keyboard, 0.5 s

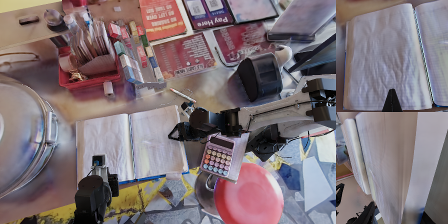R 23 715 121, -74 67 -11, 66 74 9, 54. L -220 668 -7, -13 78 61, 99 13 5, 0. Camera 910, -1 95 30, 100 1 0

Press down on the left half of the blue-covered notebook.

R> f8 l1 L> a13 f46 w5 k1 q1 l2
